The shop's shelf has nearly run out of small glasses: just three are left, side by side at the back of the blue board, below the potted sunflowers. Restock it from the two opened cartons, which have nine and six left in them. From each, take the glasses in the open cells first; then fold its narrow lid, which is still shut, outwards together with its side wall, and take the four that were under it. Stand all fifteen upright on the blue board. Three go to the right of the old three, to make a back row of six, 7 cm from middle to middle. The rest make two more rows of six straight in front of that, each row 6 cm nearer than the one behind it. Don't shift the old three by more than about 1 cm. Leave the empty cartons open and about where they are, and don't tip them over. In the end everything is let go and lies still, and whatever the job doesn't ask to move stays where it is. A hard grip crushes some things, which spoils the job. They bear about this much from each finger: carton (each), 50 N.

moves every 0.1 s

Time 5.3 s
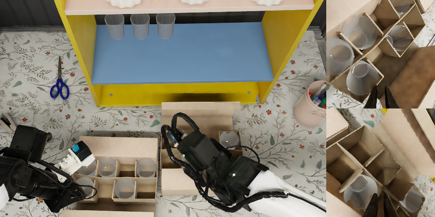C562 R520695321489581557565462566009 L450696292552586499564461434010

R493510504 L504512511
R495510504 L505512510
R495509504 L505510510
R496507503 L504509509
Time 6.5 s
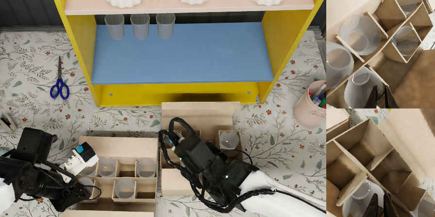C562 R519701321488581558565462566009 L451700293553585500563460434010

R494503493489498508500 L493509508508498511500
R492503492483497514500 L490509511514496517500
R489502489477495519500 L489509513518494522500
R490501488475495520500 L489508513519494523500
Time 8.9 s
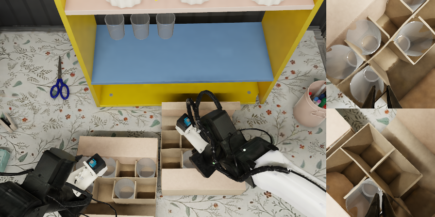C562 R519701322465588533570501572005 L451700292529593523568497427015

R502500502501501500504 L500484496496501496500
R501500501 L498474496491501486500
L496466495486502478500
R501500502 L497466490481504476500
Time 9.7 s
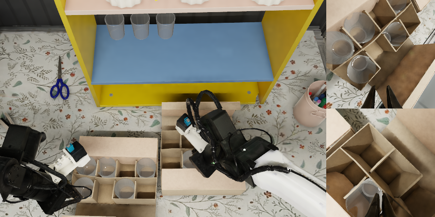C562 R519701322465588533570501572005 L448691290551586498565461435015

R501472501 L508514509502501498500
R501462501 L506511505
R499456499 L505505506
R500451496 L504500507
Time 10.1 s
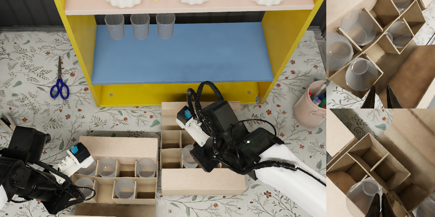C562 R519693323467589532570501571004 L449695290551586498564461434015

R501447496 L504499507
R514447494498501499500 L503499505
R528449492496502498500 L503500505
R548461502498505500500 L503499504
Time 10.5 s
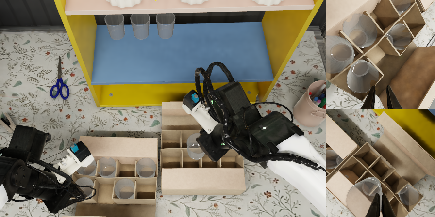C562 R524678325468589534573500568004 L449695291551586499564461434015

R561474510501506502500 L502499503
R569486513502508502500 L501499502
R568491514502507502500
R566496513501507502500
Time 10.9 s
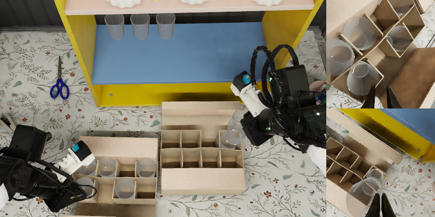C562 R550674332475588540584499554004 L450695292552585499564461433015

R565498513501507502500
R555511518504506502500
R545524524507505502500
R523541522508501502500
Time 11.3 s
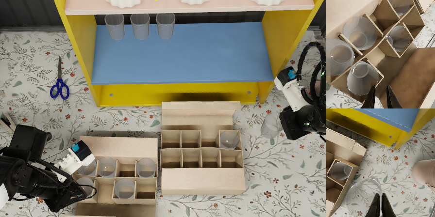C562 R571677336482588544591498541004 L450695292552585499564461433015

R507551519508499502500
R495546513506497502500
R492537510505497502500
R492523506504497502500
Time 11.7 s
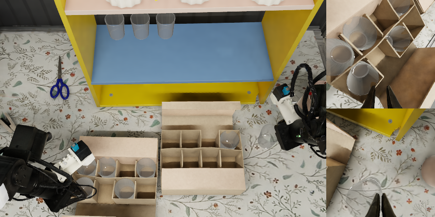C562 R574696337482589542592499539004 L450695292552585499564461433015

R492518501502497503500
R492509501502497503500
R492504502502497503500
R491500503502497503500
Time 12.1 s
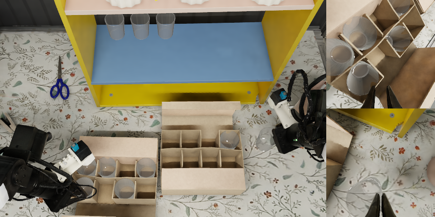C562 R574701336482589542592500539004 L450695292552585499564461433015

R491499502502497503500
R491499501501497503500
R493500500501497502500
R494500500
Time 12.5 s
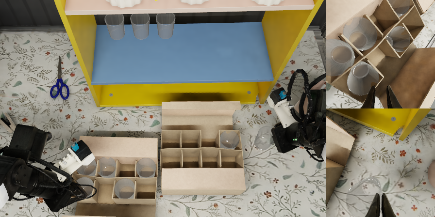C562 R573701337480588544591501541004 L450695292552585500563461433015

R496500500
R498500500
hold
hold
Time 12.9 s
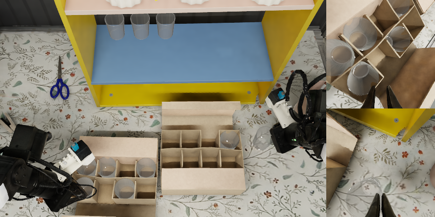C562 R572701337479587544591501542004 L450695292552585500563461433015

hold
R500496497499500500540 L500503504501500501494
R500491495497500500540 L501506509502500500494
R500486495497500500540 L502510510
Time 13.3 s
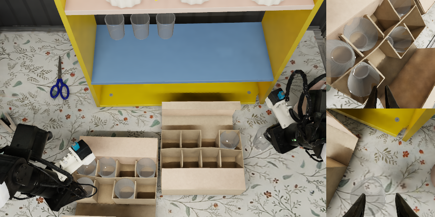C562 R572700336479588543591502542047 L450695293552585499564461434010

R500480496498500500529 L503512510
R498480498500501500521 L504512507
R495483497501502499507 L504514503
R490486495503502500500 L503514499
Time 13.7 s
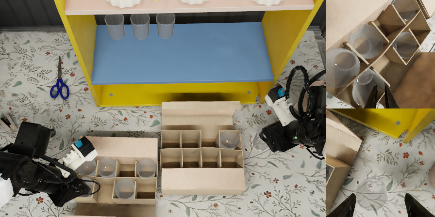C562 R570697337478588542590502543071 L451698295552585501563462433010

R488488495504503500500 L502513498
R490491500512502504500 L500511497499500501500
R493494507520501507500 L499511495
R497498515530501510500 L498511494
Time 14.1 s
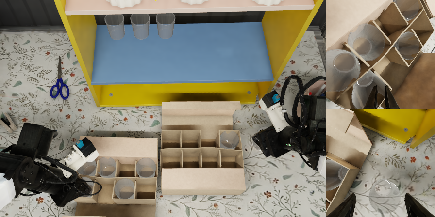C562 R565698335473582550589501545071 L451699296553585501564462433010

R498497523539499512500 L497511494
R501495523542500513500 L497509495
R501492520541499513500 L497508496
R502490519535500511500 L495508499503499506500
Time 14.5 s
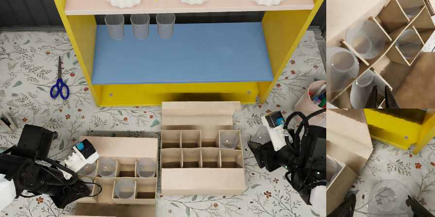C562 R565707334464561571589500545071 L451700295552585501564461433010

R504491516529501509500 L494509502507498510500
R505499509517503506500 L491508504512496516500
R506508501506504505500 L489508506517495521500
R506503502503503503500 L489507506519494522500
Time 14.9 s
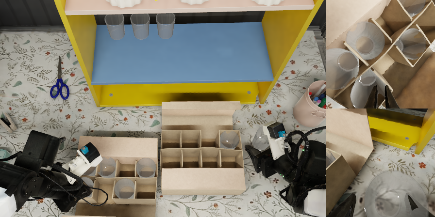C562 R564712334461551577589501545071 L452700295542590511567477429010

R506498503503503502500 L488507506519493522500
R505495504503503501500 L493507502514496516500
R505496503502503501500 L497506498509499511500
R505498502501503501500 L496506499505499507500
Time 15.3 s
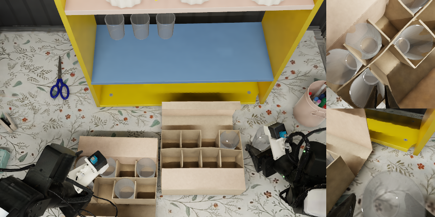C562 R565711335461549578589500545071 L452700294531592522568495427010

R505499501 L496505500503498504500
R504500501 L495506500502498503500
R503500500 L495506500502498503500
L495506500502499502500
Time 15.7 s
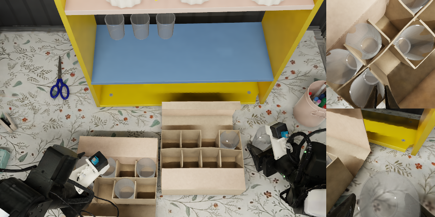C562 R565711335462548579590501543071 L452700294530593523568497427010

L495506500502499502500
L496505500
L496505499
L497504499
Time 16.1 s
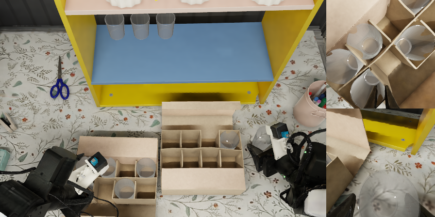C562 R566711335462548579590502543071 L452700294530592525568498427010

L497504499
L497504499
L497504499
L497504499
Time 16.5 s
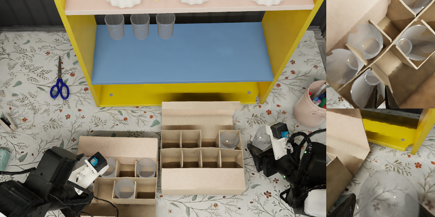C562 R566711335462548579590501543071 L452700295530592526568498427010

R500500501500500500494 L500504498499499502495
R500500501500500500494 L502503497499498502495
R500500500500500500487 L502503498499499501495
R500500500500500500487 L501502498
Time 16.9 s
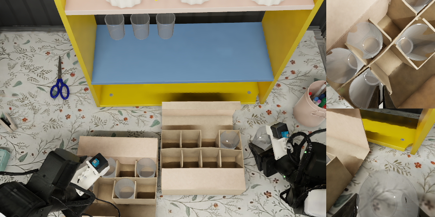C562 R566711335462548579591501542062 L452701294528592526569500428003

R500500500500500500487 L501502498
R500500500500500500487 L501502498
R500500500500499500487 L501502498498501500504
R499500500500499500492 L501502498
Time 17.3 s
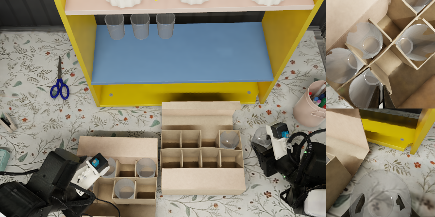C562 R566711335463549579591501542045 L452701294528592526569500428003

R499500500500499500493 L501502498
R499500500500499500494 L501501498
R498496496496500501494 L501501498
R497493491492500502504
R499478489488504502500
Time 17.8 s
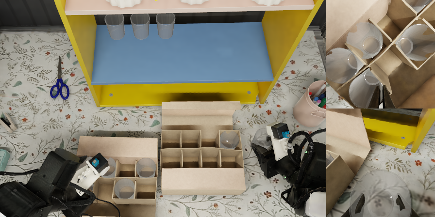C562 R566710333462550578591503542045 L452701294528592526569500428003

R502464490487509502500
R504448495490512501500
R504443496490514500500
R503442497491514500500
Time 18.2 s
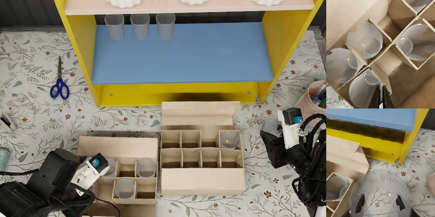C562 R567688335470551581594502533045 L452701294528592526569500428003

R503439499492515500500
R495439508496521499500
R486438518501526499500
R465452528505526500500
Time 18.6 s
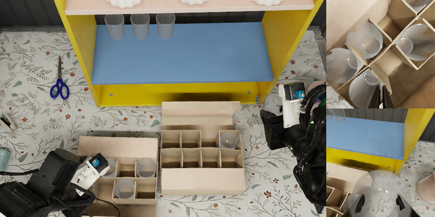C562 R560667339481551584598500522045 L452701294528592526569500428003

R456463535508526502500
R447480537506523502500
R444483537507521502500
R444479536508519502500
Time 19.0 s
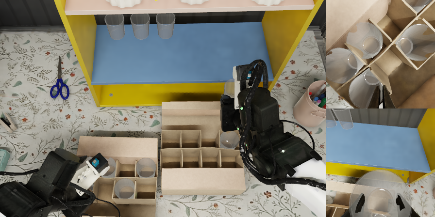C562 R540668347490555583599498513045 L452701294528592526569500428003

R444477534509517503500
R454478527508512504500
R463482520506507503500
R482484511505505503500
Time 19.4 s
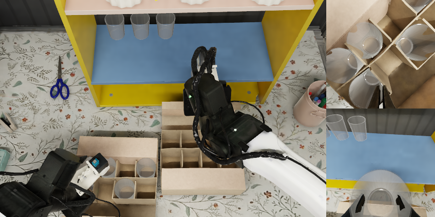C562 R520666356496552585600498506045 L452701294528592526569500428003

R493486507504504502500
R500488503504504501500
R500488503504504501500
R500488503504504501500
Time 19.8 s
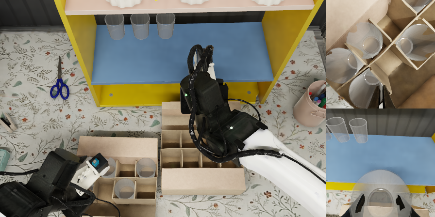C562 R519665356497551586600498505045 L452701294528592526569500428003

R499489503504503501500
R499490503503502501500
R499493502
R499496502
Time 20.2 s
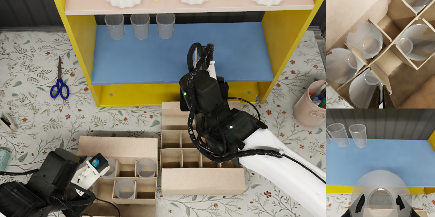C562 R519662357498549587600499503045 L452701294528592526569500428003

hold
hold
hold
hold
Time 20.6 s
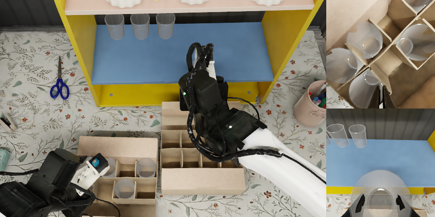C562 R519662357499549587600498502045 L452701294528592526569500428003

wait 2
R497500512
R495501523501498501500
R494504539 L502496501
R496507549500497501500 L503492502
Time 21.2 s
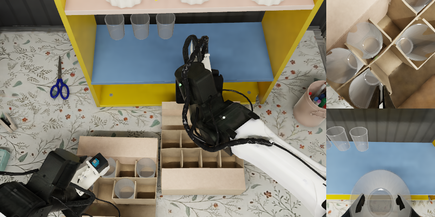C562 R517664364498549587600499502045 L452701294527593526569500428003

R498507555 L503484502
R497507556500497500500 L503477501
R496507554500496499500 L502469500
R496508553499496499500 L501461502
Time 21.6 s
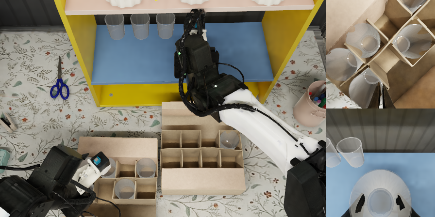C562 R517667383499549587600500502045 L452697293526594522568498427003

R498510553499496499500 L500455503
R499512552498497499500 L499453503503499499500
R500516545497497498500 L495448501501498500500
R501519538497497498500 L490444499499498502500
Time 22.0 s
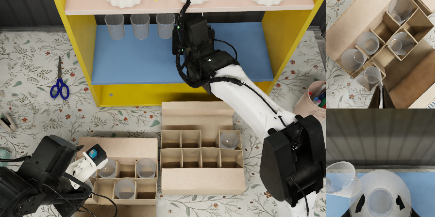C562 R516668399498547588600501501045 L453686293527594521568497427002

R501520528496497498500 L480452524502494500500
R502519522497498498500 L471464549506491499500
R503517513497498498500 L459479567508485499500
R504517505497498498500 L457485573509484499500
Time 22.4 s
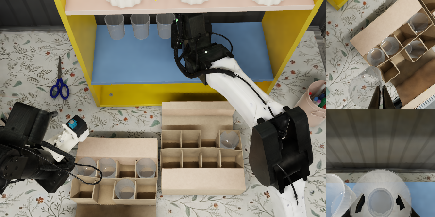C562 R515673407499548588600501501045 L443677305523595521578495438002

R504513501498498499500 L457486577511483499500
R504510501 L456487580512482500500
R505510501 L463501575515485500500
R505510501498498499500 L469515568517488501500
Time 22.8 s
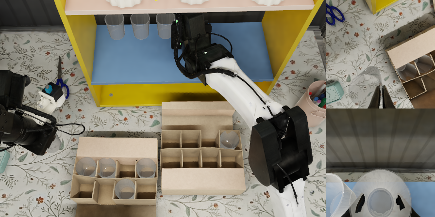C562 R515673408498548588600501502045 L430680324519595526589495454002

R505510501498498499500 L481530549517493501500
R505510501498498499500 L488540535515496502500
R504509500 L493535523512498502500
R502505500 L493525520510498502500
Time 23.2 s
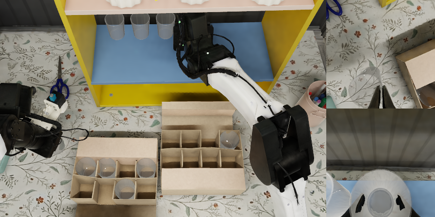C562 R517675408498549587600500502045 L428696327518595527590495457002

L493513519509498502500
L493509515507498502500
L493502514507498502500
L492500513506498502500
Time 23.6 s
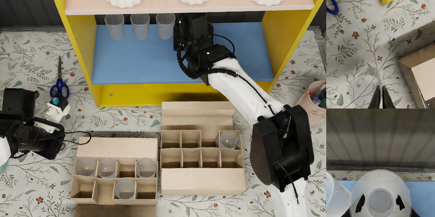C562 R516675408497549587600500503045 L429701328519594529590495457002

L492499511505498502500
L492499510505498502500
L491499510504498503500
L491499510504498503500
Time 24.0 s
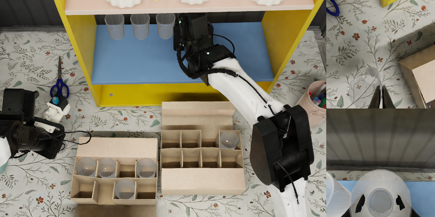C562 R516675408497549587600500503045 L429701329519593530590495457002

L492499508504498503500
L493499506503498502500
L495499504502499502500
L497499502
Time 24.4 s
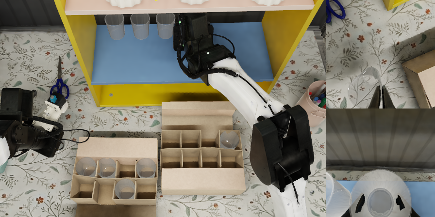C562 R516675408497549587600500503045 L427701330518593532591497458002

L498499501
hold
hold
hold
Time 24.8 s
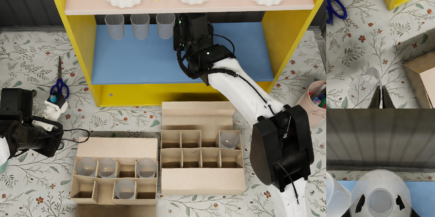C562 R516675408497549587600500503045 L427701330517593533591498458002

R500501499499500499514 L500494498499500500540
R500501499499500499512 L500489495498500500540
R500500489500501500508 L501484495498500500540
R500498478 L502478498499500499533
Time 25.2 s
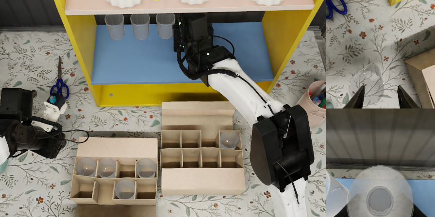C562 R517678407497550586600499503057 L426701329515594530591499459056

R502492458 L500477503501501498525
R502476442503501501500 L498479505503502498509
R501475426504501501500 L493484507505502497500
R500474421505501502500 L491487509506503496500
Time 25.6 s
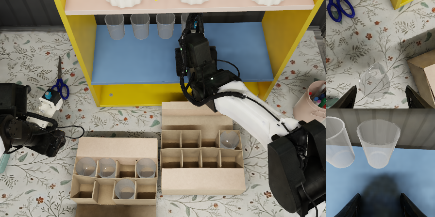C562 R518679386498554584600497505057 L423698330514594531591500459072

R505473420506504503500 L495486517517504492500
R509471421506506503500 L501485525527504489500
R518483424499496493500 L507490527539506485500
R526496425491485483500 L510492530547507484500
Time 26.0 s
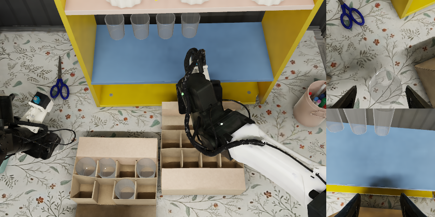C562 R520676358496555584599493509057 L420701332521585549591501460072

R534508435485476476500 L510491528550507483500
R535516443482469472500 L510483527552508484500
R536520449481466472500 L508479524546506486500
R537522450481465472500 L507481520538505488500
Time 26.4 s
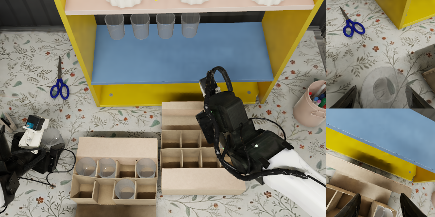C562 R532679341491568572590474536057 L420710333531561573591502460072

R535522449482463473500 L507492511523504491500
R534521449483462475500 L506502502511503492500
R525524472490471482500 L506496503507503494500
R516527495497479490500 L506492503506503495500
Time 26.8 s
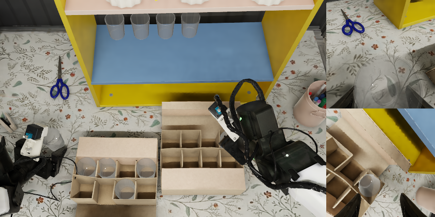C562 R542684331489579560570463561057 L420714332534554577592500460072

R508531505498490495500 L507488505506503496500
R504531509499497499500 L507489504505503496500
R499516509 L507491502503503496500
R497504508 L507493501503503496500
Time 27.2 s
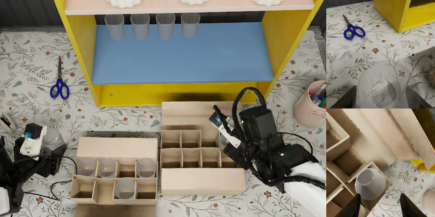C562 R546696330490583555564463567057 L420713333534551579592501460072

R496495508503499502500 L506494501502503497500
R497495506502499502500 L504495501502502498500
R497496504 L502497501
R498497504 L501498501
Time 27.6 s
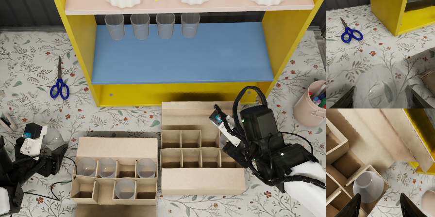C562 R546695332489582556565463567057 L422711333537549579591499458072

R498497503
R499497503
R499496502
R499496502
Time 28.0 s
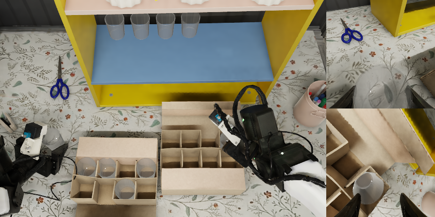C562 R545695332488582556565463567057 L422711333538549579591499458072

R499498501
hold
hold
hold
